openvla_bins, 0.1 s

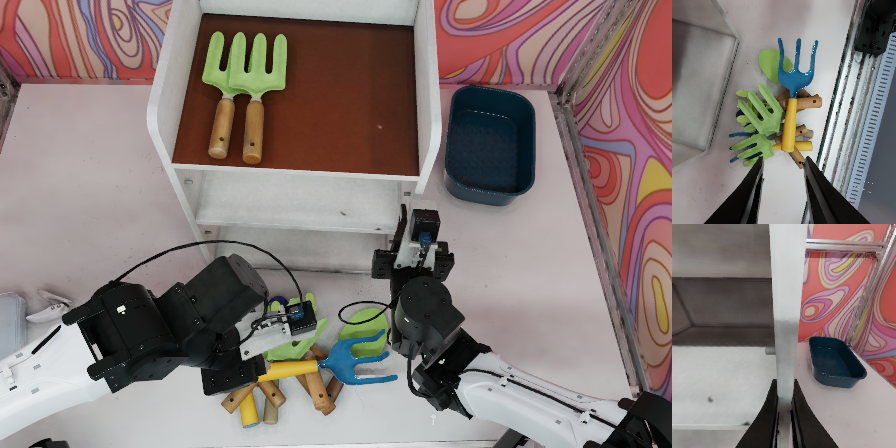R 103 -14 751, 3 -87 50, 100 6 3, 12. L -102 165 694, 35 31 88, 23 89 -40, 41. Camera 867, 5 -46 -89

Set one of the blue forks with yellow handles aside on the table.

128 128 128 128 128 128 20 128 130 129 126 128 131 113
